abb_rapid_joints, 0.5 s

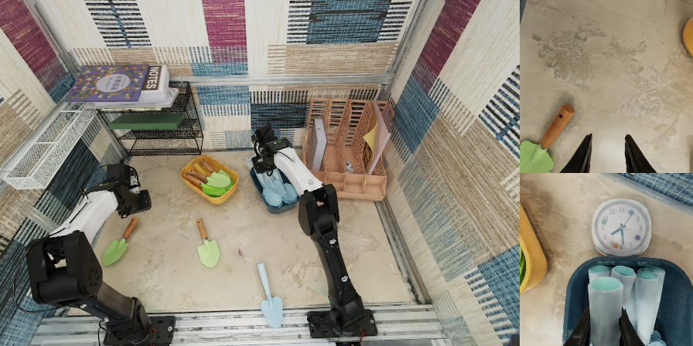R joints 22 138 134 -55 0 -2, 545 -80 115, 45 20 -87, 41 -91 1, 24. L joints 9 92 68 -41 1 -6, 375 359 111, 41 5 -91, 24 -97 5, 31. Camera -120 -60 882, 64 -1 -77, -3 -100 -1
T_ROB_R: MoveAbsJ [22.4,138.4,134.2,-55.4,-0.4,-1.9], vmax, fine, tool0;
T_ROB_R: g_MoveTo 23.5;
T_ROB_L: MoveAbsJ [8.7,92.0,67.8,-40.8,0.6,-5.7], vmax, fine, tool0;
T_ROB_L: g_MoveTo 31.4;

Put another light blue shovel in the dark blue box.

T_ROB_R: MoveAbsJ [22.5,141.6,133.1,-53.6,-1.0,-2.5], vmax, fine, tool0;
T_ROB_R: g_MoveTo 36.1;
T_ROB_L: MoveAbsJ [35.6,89.2,59.6,-44.6,22.0,50.4], vmax, fine, tool0;
T_ROB_L: g_MoveTo 45.7;
